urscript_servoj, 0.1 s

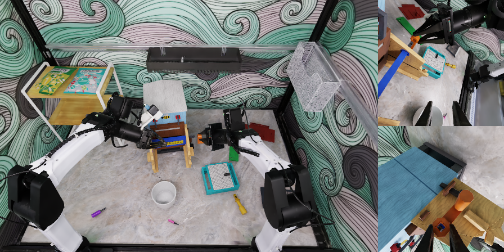R joints 14 98 71 -19 -32 93, 417 -111 182, 45 66 -60, -72 -12 -68, 20. L joints -20 98 88 -47 54 10, 326 34 261, 1 -86 -50, -74 -34 57, 26. Camera -124 -68 885, 65 1 -76, 1 -100 0
servoj([0.2439, 1.7134, 1.2341, -0.3311, -0.5610, 1.6307]) # right
rq_move(200) # right
servoj([-0.3461, 1.7129, 1.5285, -0.8287, 0.9402, 0.1761]) # left
rq_move(184) # left

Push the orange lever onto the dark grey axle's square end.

servoj([0.2432, 1.7131, 1.2414, -0.3343, -0.5641, 1.6293]) # right
rq_move(255) # right
rq_move(183) # left
